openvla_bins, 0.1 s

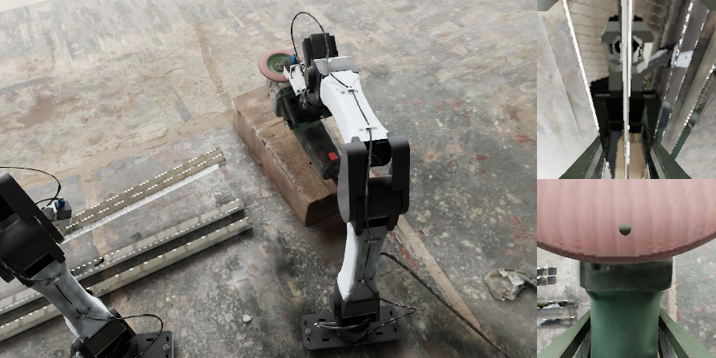R 72 -143 1056, -21 18 96, 91 -33 26, 65. L -509 151 993, 5 62 78, 51 66 -56, 44. Camera 963, 0 -58 -81

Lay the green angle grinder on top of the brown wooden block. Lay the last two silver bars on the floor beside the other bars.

123 132 133 128 126 126 65 128 133 134 128 129 128 0
